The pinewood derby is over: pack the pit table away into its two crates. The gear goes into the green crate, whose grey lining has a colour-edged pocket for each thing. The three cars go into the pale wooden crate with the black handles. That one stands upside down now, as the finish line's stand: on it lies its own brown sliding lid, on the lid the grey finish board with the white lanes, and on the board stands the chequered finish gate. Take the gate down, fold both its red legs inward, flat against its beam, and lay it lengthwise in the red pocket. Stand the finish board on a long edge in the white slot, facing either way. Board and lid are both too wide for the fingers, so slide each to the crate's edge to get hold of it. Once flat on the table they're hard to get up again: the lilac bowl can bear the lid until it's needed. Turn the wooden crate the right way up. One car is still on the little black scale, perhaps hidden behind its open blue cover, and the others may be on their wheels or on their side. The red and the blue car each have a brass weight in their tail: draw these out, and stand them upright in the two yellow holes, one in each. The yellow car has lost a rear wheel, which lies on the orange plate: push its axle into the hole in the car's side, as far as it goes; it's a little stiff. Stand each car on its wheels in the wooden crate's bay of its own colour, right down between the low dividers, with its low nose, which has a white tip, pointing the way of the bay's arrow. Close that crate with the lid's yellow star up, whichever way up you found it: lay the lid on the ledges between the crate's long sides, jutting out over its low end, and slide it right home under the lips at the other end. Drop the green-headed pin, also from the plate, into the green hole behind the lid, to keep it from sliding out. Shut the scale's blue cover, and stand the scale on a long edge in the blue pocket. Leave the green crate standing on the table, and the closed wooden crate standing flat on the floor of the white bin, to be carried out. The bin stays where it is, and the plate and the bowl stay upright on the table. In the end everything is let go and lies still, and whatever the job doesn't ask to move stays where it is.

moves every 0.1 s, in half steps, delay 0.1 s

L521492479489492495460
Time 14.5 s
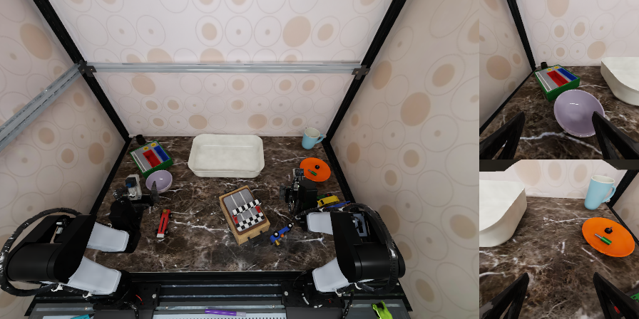C550 R558681366502550587600494501093 L400668357482516597598507517092

L539484459480486488460
L534482462482486489460
L523506450475476487478
L520544445458470486487
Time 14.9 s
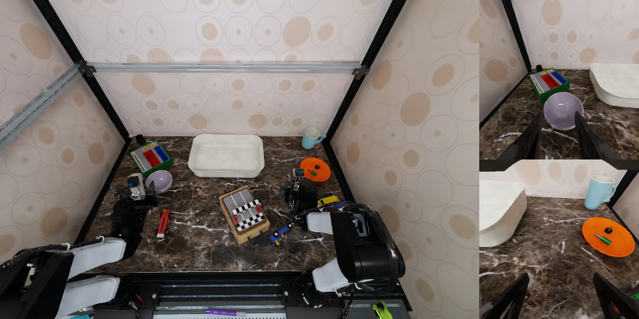C550 R558681366502550587600494501093 L408661352484517597599503516039

L537544436454468485500
L534528433461464485500
L507528448469466491500
L500542442467464493500
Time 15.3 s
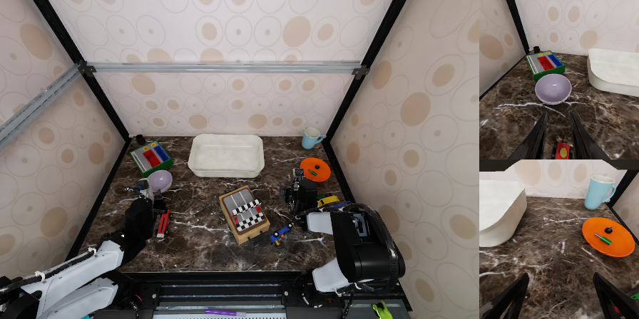C550 R558681366502550587600494501093 L419665344480536591598498522032

L504544437467462493500
L510524451477470493500
L507528452479470494500
L500534450478470496500
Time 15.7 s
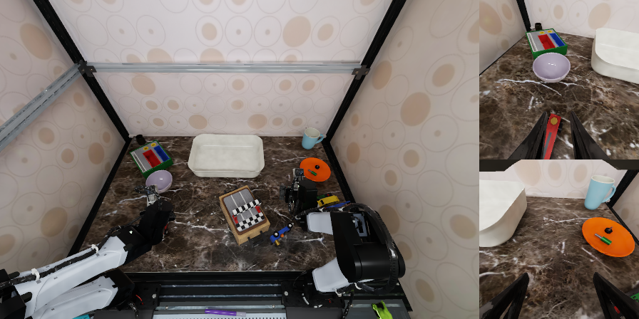C550 R558681366502550587600494501093 L424672337475551582595497532032

L505532452480472496500
L502520463486476498500
L490518478492478500500
L482516491495480503500
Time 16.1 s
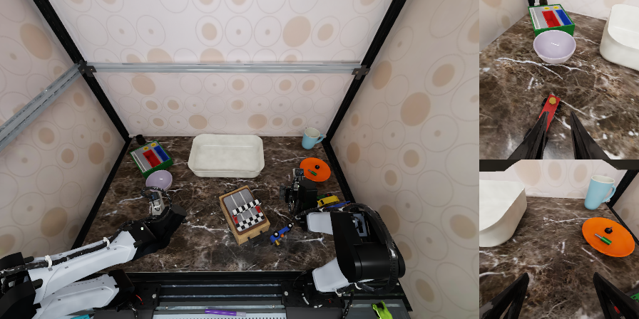C550 R558681366502550587600494501093 L427678331471562573592497540032

L482516499497484503500
L486510504499488504500
L490506507501490502500
L491506508501492502500
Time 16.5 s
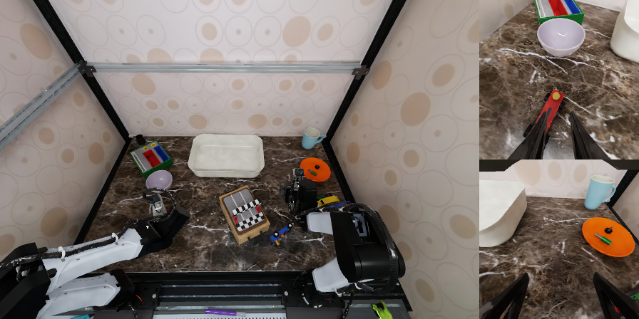C550 R558681366502550587600494501093 L426682330467565569590498544032

L491508508499492502500
L491510508499492502500
L492506506499494502500
L493502504
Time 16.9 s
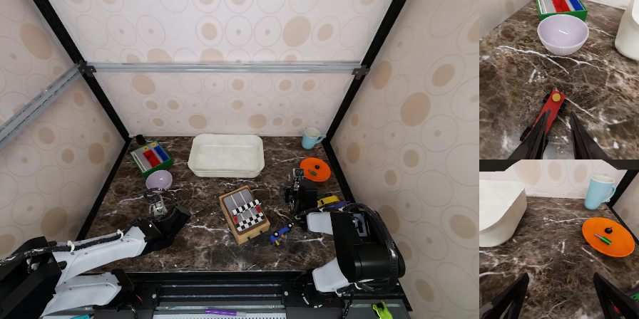C550 R558681366502550587600494501093 L426685331466565568589498546032

L493498502
L492498500
L492498498
L492498498
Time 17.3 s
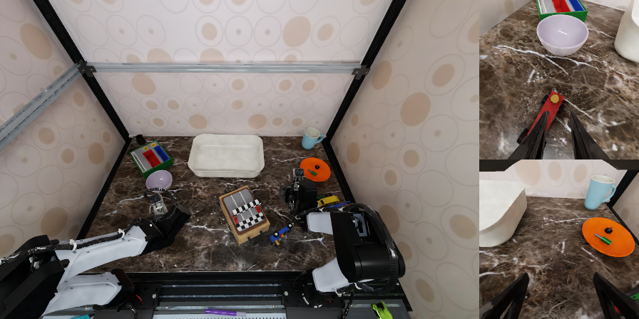C550 R558681366502550587600494501093 L426685331466565568588497547032

L492498498
L492498498
L494498498
L496496501
L498496501
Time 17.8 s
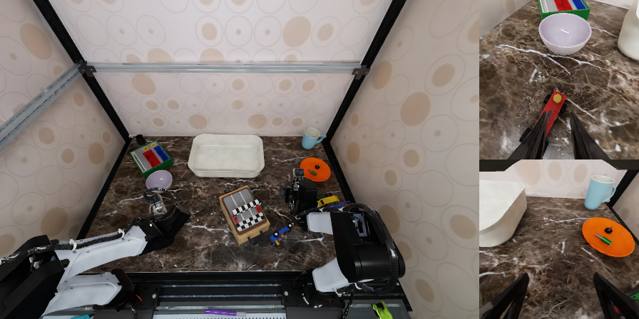C550 R558681366502550587600494501093 L425685331465565567588499547032

L499496504
L499496504
L499496502
hold
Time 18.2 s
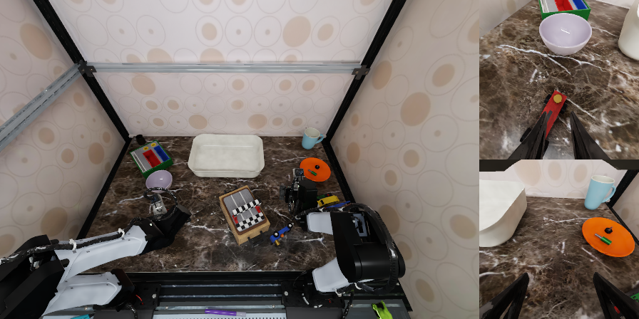C550 R558681366502550587600494501093 L425685331465565567588499548032

hold
L493506510
L489512518
L490514520
L495516519499504502500
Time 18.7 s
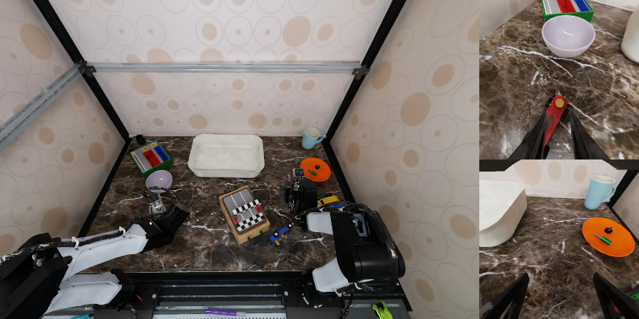C550 R558681366502550587600494501093 L424685333463565567587499550032

L498518514
L497520512498506501500
L497520510498506499500
L498520508498506499500
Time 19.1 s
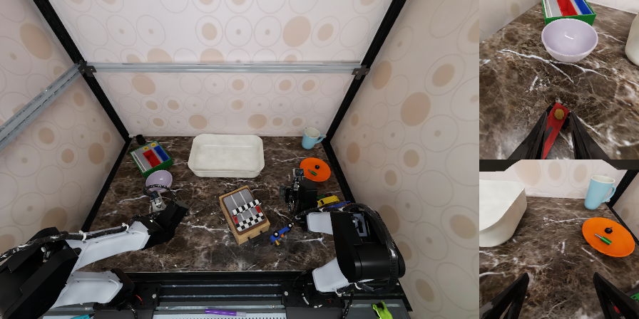C550 R558681366502550587600494501093 L422686336461563567586499551032

L498522506496506499500
L499522502496508499500
L502520499496508499500
L505520495494508498500
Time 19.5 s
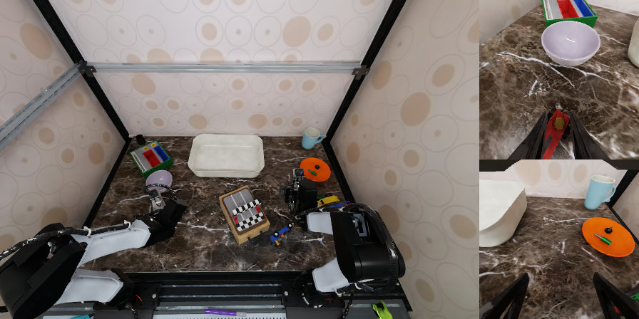C550 R558681366502550587600494501093 L421687338460562568586500551032

L506518493495508496500
L506518493495506496500
L506516493495506496500
L507516491495506496500
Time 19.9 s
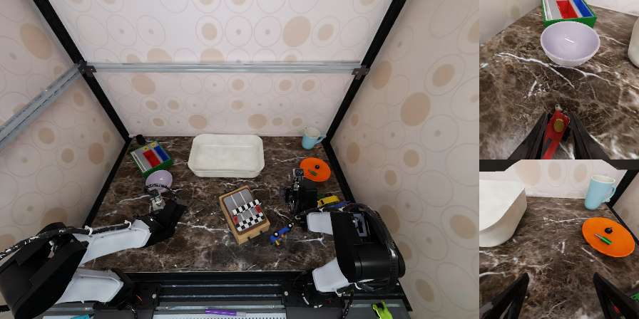C550 R558681366502550587600494501093 L421687338460562568586500551032

L505516491494506498500
L504512493496504499500
L503506497
hold
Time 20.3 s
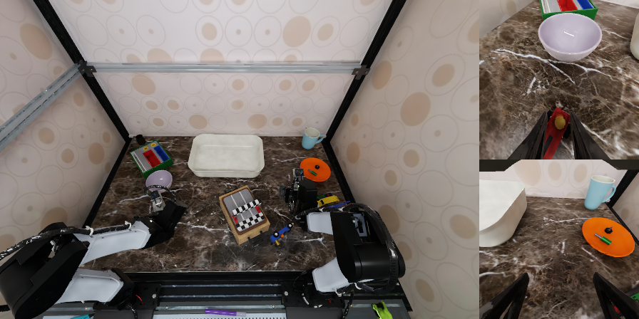C550 R558681366502550587600494501093 L421689337462564567587500549032

hold
hold
hold
L500500500500500500475
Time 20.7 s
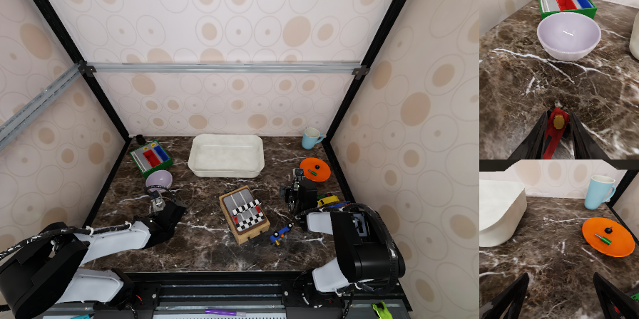C550 R558681366502550587600494501093 L421689337463564567587500549032

L500500500500500500475
L500500500500500500488
L500500500500500500494
L498500499500500500494
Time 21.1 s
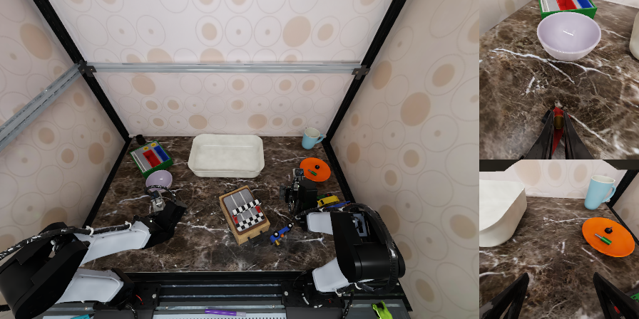C550 R558681366502550587600494501093 L421689337463564567587500549013

L500500500500500500494
L500490500
L500480500
L498470499
L499460502
L503452505
L505448510
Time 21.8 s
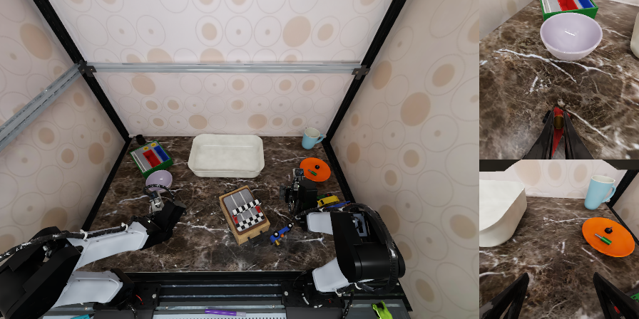C550 R558681366502550587600494501093 L421687336463565566588501548013

L505460510
L504470507
L504480507
L504480507
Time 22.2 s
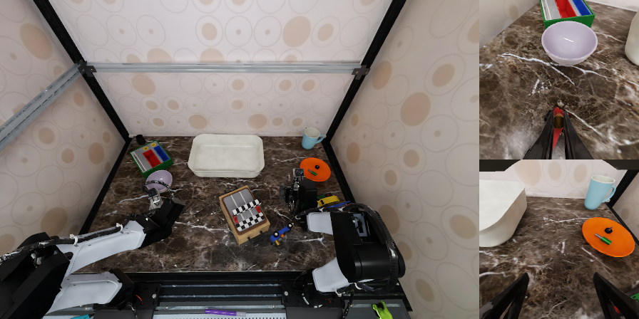C550 R558681366502550587600494501093 L421684336462565566588502548013

L505478510
L505478510
L505478510505500497490
L504486507
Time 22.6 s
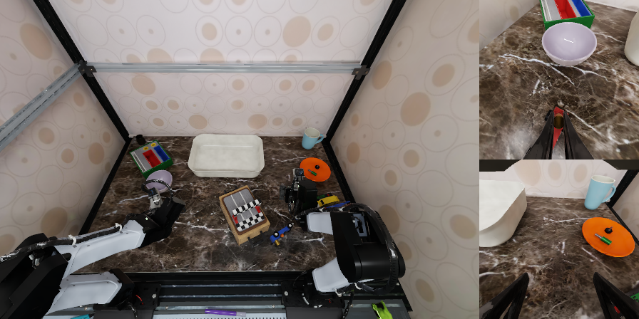C550 R558681366502550587600494501093 L421683336463565566588501548013

L501494504
hold
hold
hold
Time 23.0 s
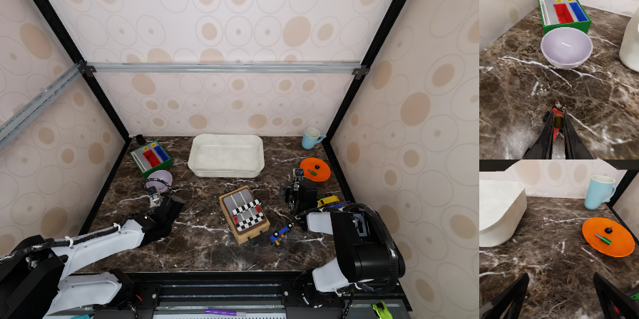C550 R558681366502550587600494501093 L421682337463564567588500548013

L500510500
L500520500
L500528500
L498534499
L497536495
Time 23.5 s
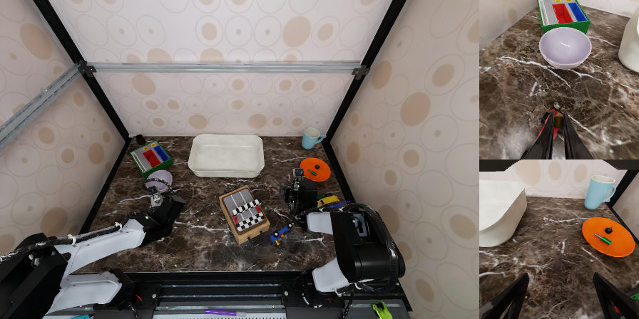C550 R558681366502550587600494501093 L422683338463564568588499548013

L495536495
L495534495
L495534495
L495534490
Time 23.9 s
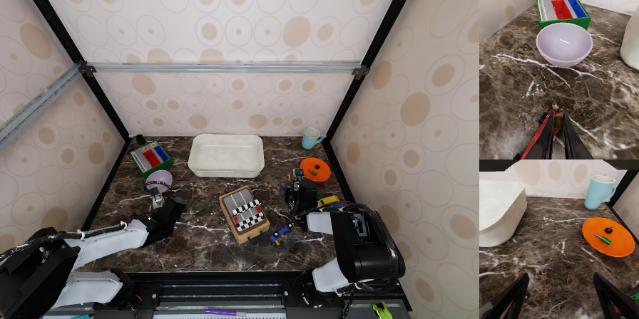C550 R558681366502550587600494501093 L422685339464563568588498548013

L491532487
L490530485495500505490
L488530482493500504490
L488530482493500504490
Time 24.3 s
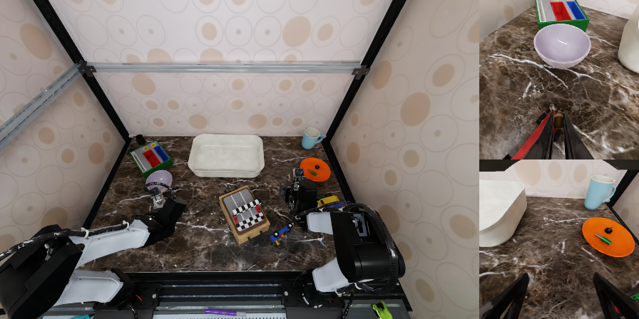C550 R558681366502550587600494501093 L423686340464562570588497548013

L489528480491500504490
L489528480490500505490
L489528480488500505490
L489528480488500505490
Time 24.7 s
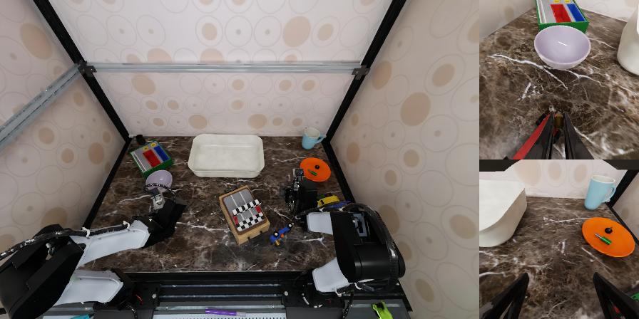C550 R558681366502550587600494501093 L423686340464561571587495548014

L490528478488500505490
L490528478486500504490
L490522478486502504490
L490516478486502504490
L490510478486502504490
L491504479486502504490
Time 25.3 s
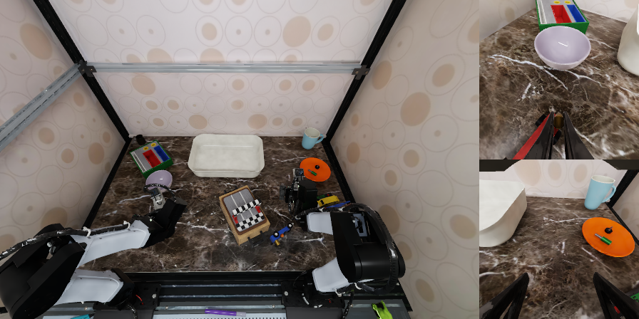C550 R558681366502550587600494501093 L423686340464561571587496549014

L491498479488500505490
L494492484491500504490
L497486489493500502490
L498480493
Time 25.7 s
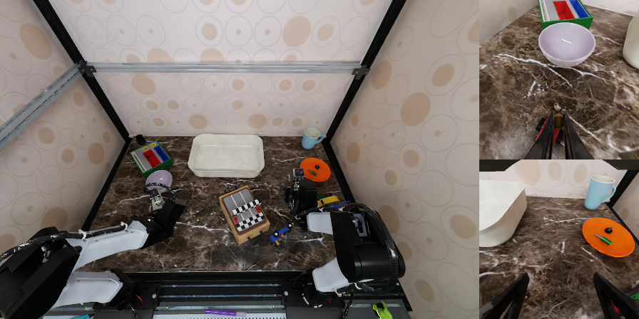C550 R558681366502550587600494501093 L421686337462563568587501548014

L500474500
L503468503
L507474506
L507478506
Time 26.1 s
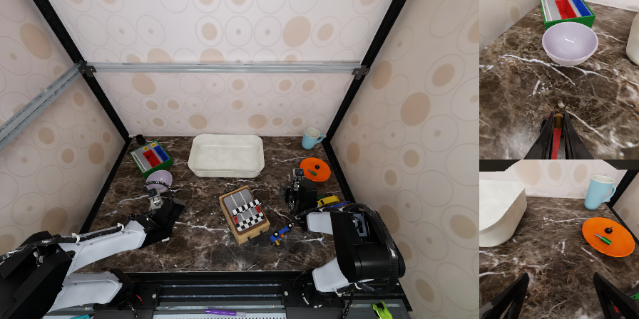C550 R558681366502550587600494501093 L420684336461564566588503548014

L508480509504500495490
L507478510506500493490
L509478513506500493490
L509476513508500494490
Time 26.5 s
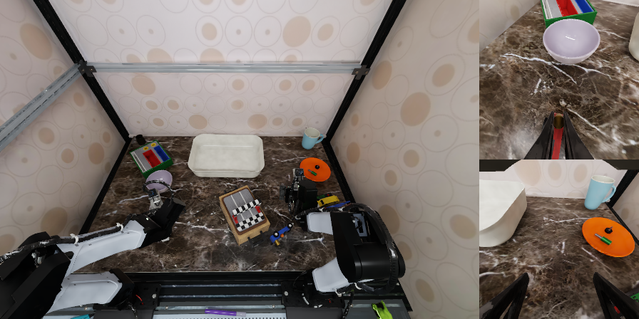C550 R558681366502550587600494501093 L420684336462565565588504548013

L507480512505500495490
L504488507
L501496502
hold
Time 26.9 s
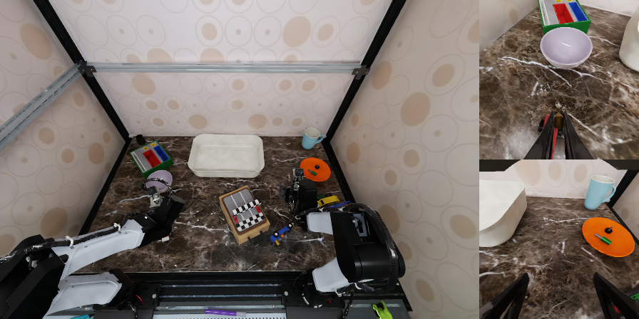C550 R558681366502550587600494501093 L422682337463564567588500548013

hold
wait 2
L484470529502502501490
L469440558502504501490
L458416582502508501490
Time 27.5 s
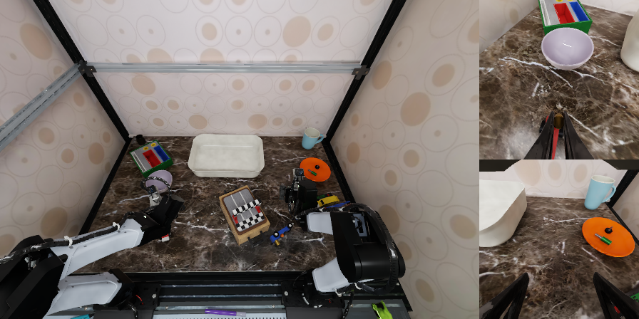C550 R558681366502550587600494501093 L419680339463565566587500549014

L464410590502516501490
L469432581497522503490
L475452572493524504490
L481468567493524504490
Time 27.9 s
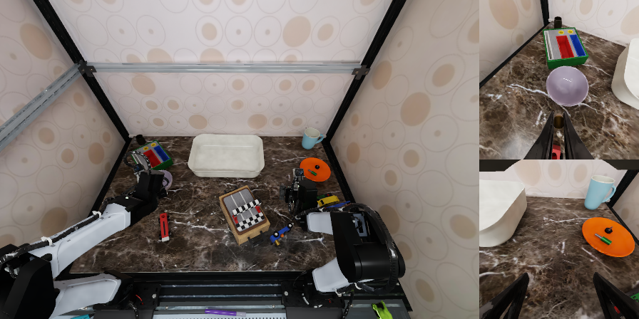C550 R558681366502550587600494501093 L411665353464562569587497549014

L482480570493522504490
L481482574495520503490
L480478577497520503490
L479478581499520502490
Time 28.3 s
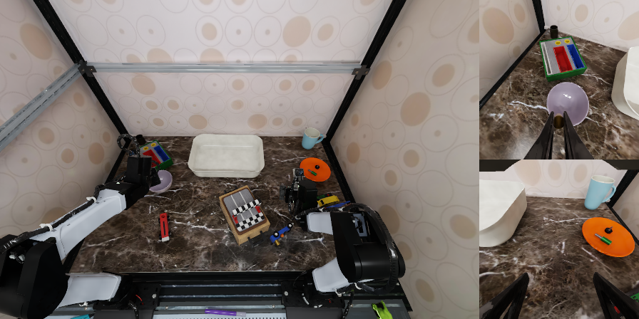C550 R558681366502550587600494501093 L405660363467564569590499543014

L476480585499520502490
L476484583500518500490
L476488585500518500490
L475490587502518501490
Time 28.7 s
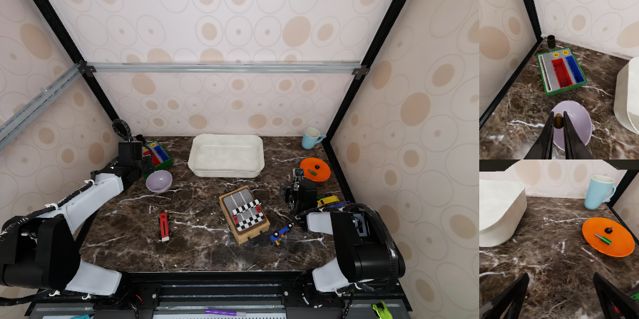C550 R558681366502550587600494501093 L397657377471564571592500538014

L476492585502518501490
L475498587502518501490
L475502588502518501490
L475504587504518501490
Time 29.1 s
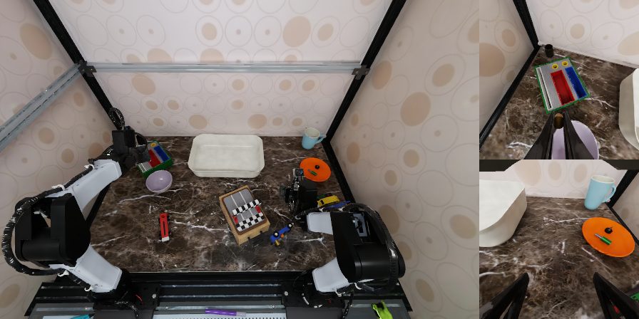C550 R558681366502550587600494501093 L392656388474565572594501534014

L473512586504518501490
L473516586502518501490
L475516587504516499490
L474524584504516499490
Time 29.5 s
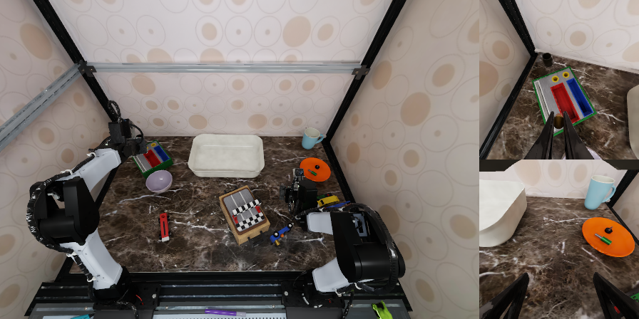C550 R558681366502550587600494501093 L385657400477565573596501529014

L477532581504516499490
L477536579504516501490
L478542577504516501490
L480542571504514501490
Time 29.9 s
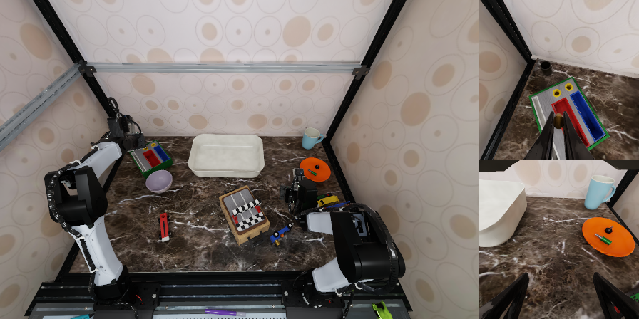C550 R558681366502550587600494501093 L379662412481565574597501525014

L484538562504512501490
L489532553504512499490
L498520537504510499490
L502520528504508499490
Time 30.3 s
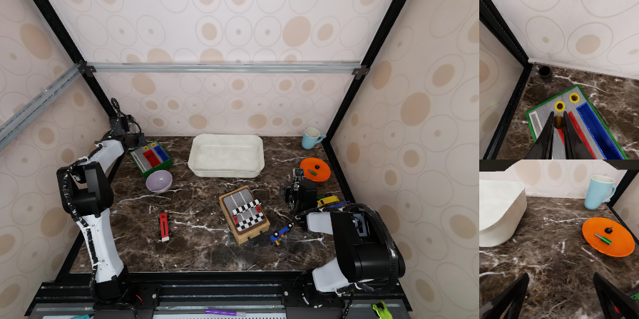C550 R558681366502550587600494501093 L375669420483565574598501521014

L504524522504506499490
L504526522506506500490
L502528521506506500490
L502524523508506500490
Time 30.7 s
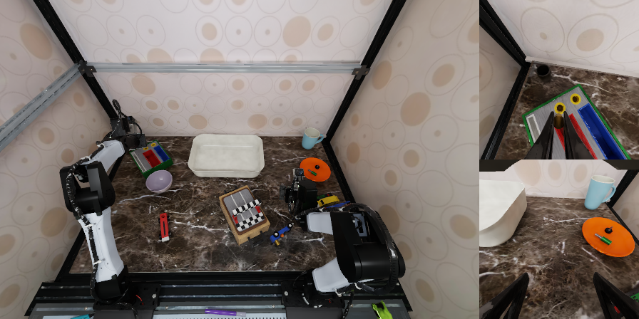C550 R558681366502550587600494501093 L375672421484567573598501521013

L502520523510506501490
L502522523510504501490
L502522521508504502490
L503522520508504502490
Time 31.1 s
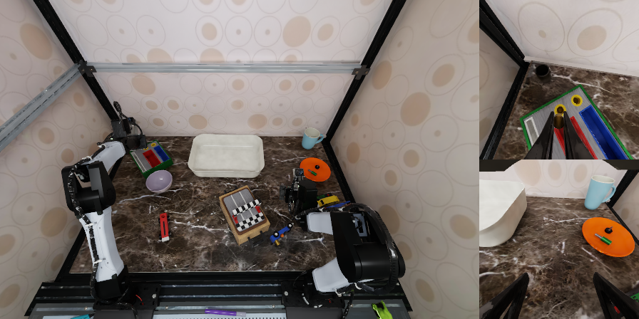C550 R558681366502550587600494501093 L375674421484566574598501520013

L504520516506504502490
L504514516506504500490
L504512516506504500490
L504512516506504500490
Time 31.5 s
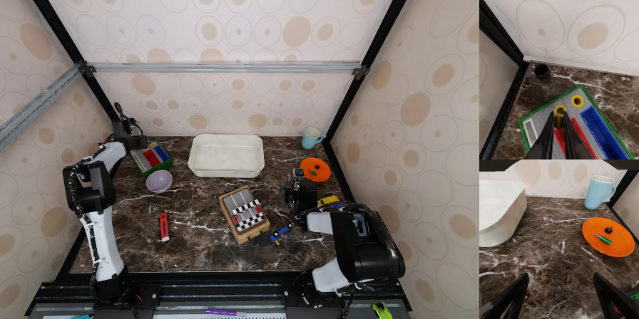C550 R558681366502550587600494501093 L375675422484566574598501520013

L504512516506504500490
L502510513506504500490
L504504509506502502490
L502498507
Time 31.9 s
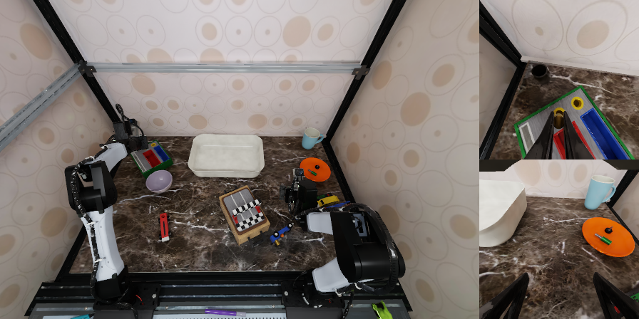C550 R558681366502550587600494501093 L375676423485565575598501519014

hold
L502504499
L502508494
L502506494
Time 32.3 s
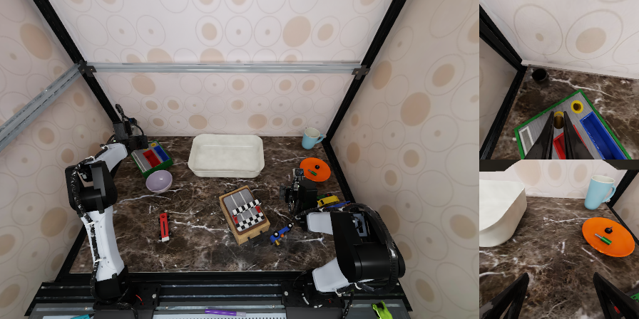C550 R558681366502550587600494501093 L375676424485563576598501519013

L501502496
hold
L500496500
L500496500
L500496500
L500496500
L500496500
L500496500
L500496500
L500496500
L500496500
hold
L500500500
L500506500
L500510500
L500514500499500498490
L500520500
L500524500
L500528500
L500534500
L500532500
L502532501
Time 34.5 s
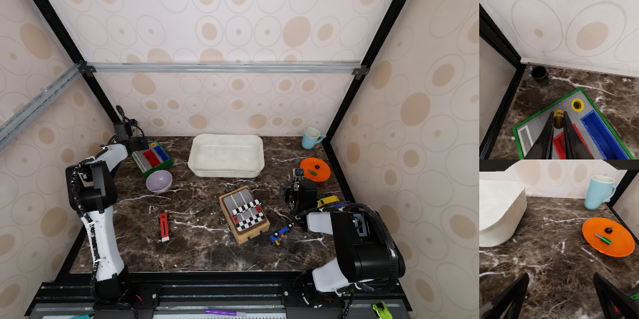C550 R558681366502550587600494501093 L375677424485563576598501518014

L502532501
L502528501
L500528500
L500528500
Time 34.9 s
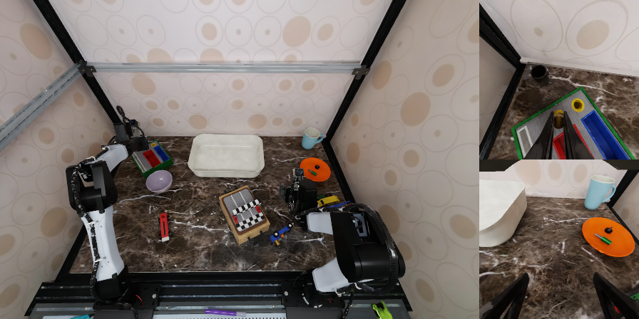C550 R558681366502550587600494501093 L375678424485563576598501518014

L501526498
L501518498
L500504500
hold
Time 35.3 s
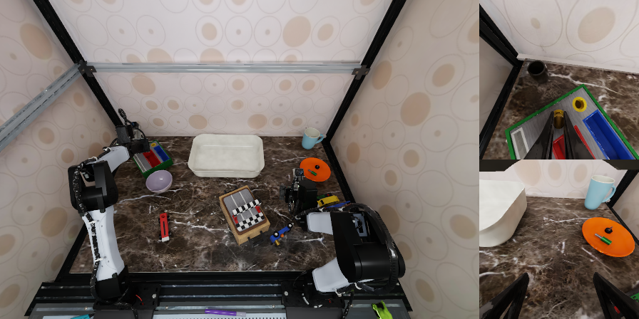C550 R558681366502550587600494501093 L375681424486564575598501518014

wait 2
L500508500
L500516500
L500516500
L500512500
L500504500500498500514
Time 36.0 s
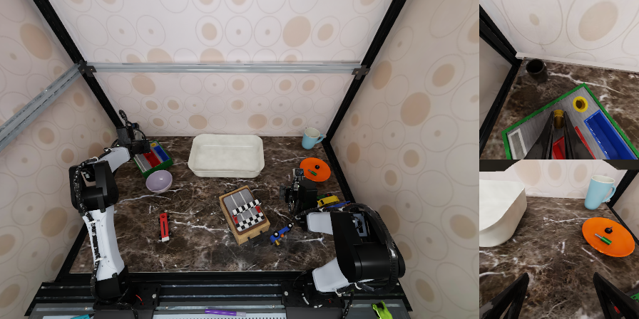C550 R558681366502550587600494501093 L375683424486564575598501518013

L500500500500498500513
L500500500500498500511
hold
hold
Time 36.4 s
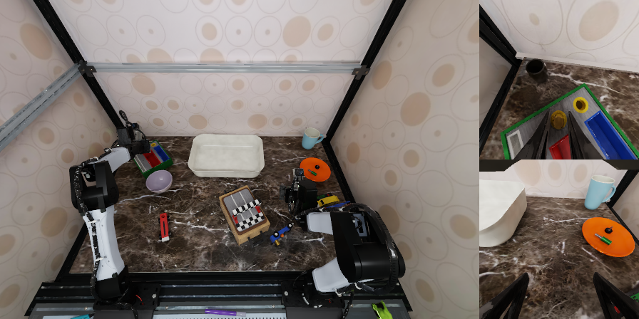C550 R558681366502550587600494501093 L375683424486564576598500518025

hold
L499480498
L499456498
L501434498
L500410500
L514402479503506503515
L530406452503512503515
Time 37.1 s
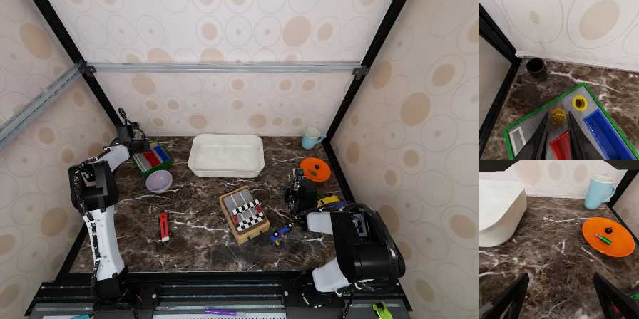C550 R558681366502550587600494501093 L375681423486566574598500519028

L545412430503516503508
L536420448505514504500
L540424453507518504500
L545430451507520504500
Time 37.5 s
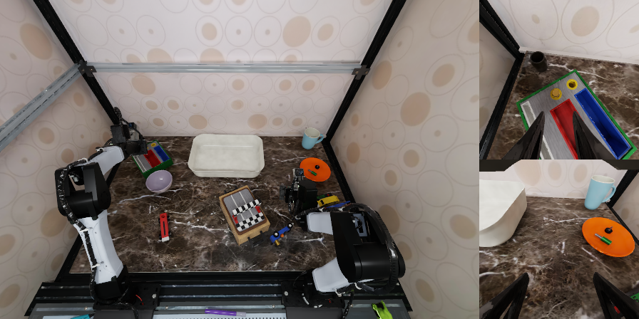C550 R558681366502550587600494501093 L379675414489568573599500516039

L555436432505522505500
L559424432507524506500
L562418437511524505500
L561420438511526505500
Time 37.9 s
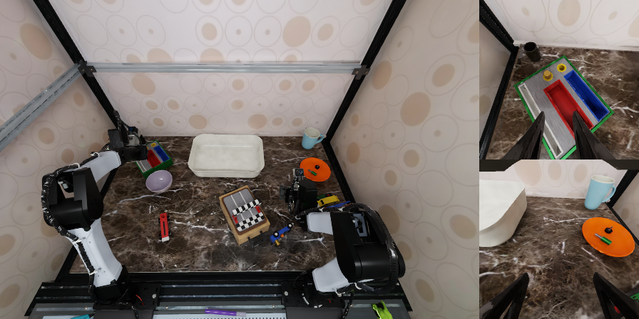C550 R558681366502550587600494501093 L385672402494570571600500508039

L566432438509526505500
L569440439507528504500
L573446435505528504500
L578452437503528505500
